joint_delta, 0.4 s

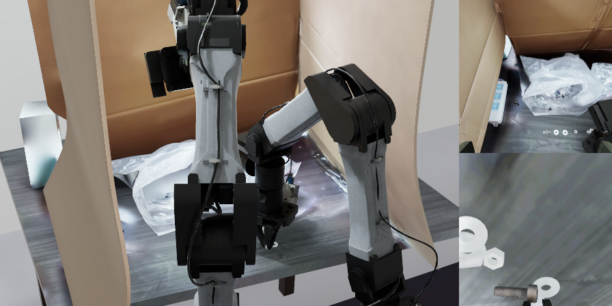R joints 11 105 60 -46 0 65, 296 -94 14, -1 0 -100, -81 -58 1, 9. L joints -23 65 99 -68 -18 -12, 269 90 424, 84 -2 -54, -3 -100 0, 92. Camera -669 438 844, 79 -37 -49, -42 -91 0

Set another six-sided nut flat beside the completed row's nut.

R501450495494500501493
